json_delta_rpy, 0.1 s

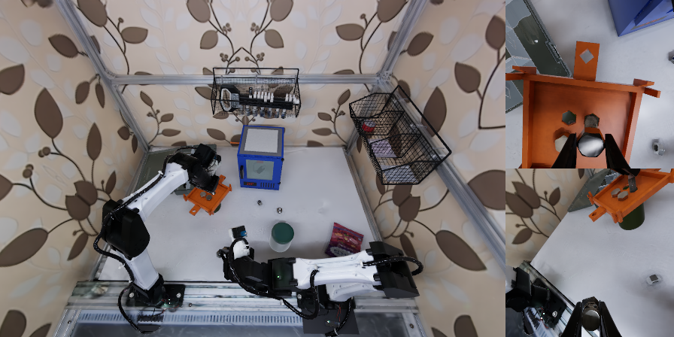R 102 46 178, 57 68 -47, 49 -73 -47, 15. L 371 128 155, 28 -12 -95, -39 -92 0, 26. Camera -127 -61 895, 63 2 -78, 1 -100 -2

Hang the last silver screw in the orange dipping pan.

{"right": {"position": {"x": 3.0, "y": -1.1, "z": 7.9}, "rotation": {"roll": 3.6, "pitch": 1.0, "yaw": -1.8}, "grip": 0.00}, "left": {"position": {"x": -0.1, "y": 0.2, "z": -2.0}, "grip": 0.00}}
